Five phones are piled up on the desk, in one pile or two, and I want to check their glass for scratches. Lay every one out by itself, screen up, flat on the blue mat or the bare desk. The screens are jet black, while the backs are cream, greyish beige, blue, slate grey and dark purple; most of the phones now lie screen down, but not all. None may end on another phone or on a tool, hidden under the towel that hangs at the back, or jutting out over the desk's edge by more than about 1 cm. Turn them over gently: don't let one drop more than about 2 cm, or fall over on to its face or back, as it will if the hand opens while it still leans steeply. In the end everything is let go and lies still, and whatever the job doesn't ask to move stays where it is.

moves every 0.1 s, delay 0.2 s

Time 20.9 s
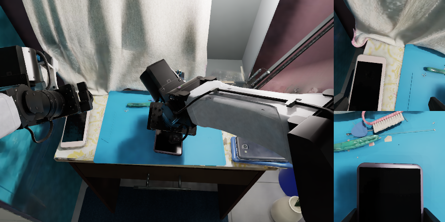C555 R501639339493590542599511493072 L438623345505579562597482516095

R510502499500499490490 L488528485485501508500
R510500499500500492490 L490527484486501506500
R510498500501501493490 L490527485486501506500
R509498500501501494490 L489528486486501506500
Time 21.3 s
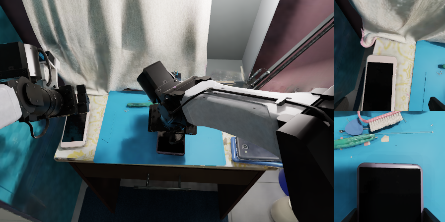C555 R501641339497591542600505495072 L435625345500582558599492513095

R508498500500501494490 L488529486486500506500
R508498500500501495490 L490527485487499504500
R508498500500501495490 L493524485488499503500
R508499499500501495490 L495522485489498501500
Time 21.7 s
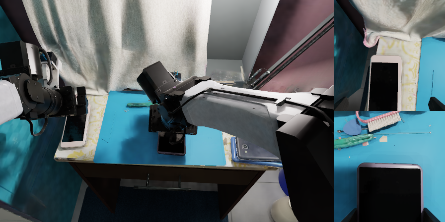C555 R502641339498591542600505495072 L433627346497583555599496510095

R508499499500501495490 L496521485489498501500
R508499499500501495490 L496522485489498500500
R508499499500501495490 L496522485489498500500
R508499499500501495490 L496522485489497500500
